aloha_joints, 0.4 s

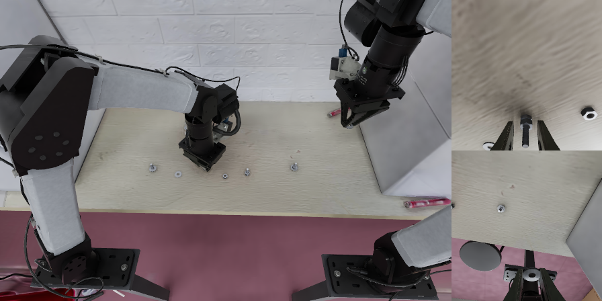R joints 13 92 90 -89 0 0, 262 -249 193, -1 -1 -100, 23 -97 0, 19. L joints -43 113 76 -55 0 -10, 256 74 18, -3 2 -100, -55 -84 -1, 26. Camera -83 -5 556, 59 3 -81, 3 -100 -2
[-0.743, 1.980, 1.334, -0.958, -0.002, -0.169, 0.28, 0.226, 1.599, 1.569, -1.559, 0.003, -0.006, 0.20]

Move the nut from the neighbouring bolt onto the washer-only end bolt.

[-0.743, 1.954, 1.377, -0.991, -0.003, -0.168, 0.28, 0.226, 1.599, 1.569, -1.559, 0.003, -0.006, 0.15]
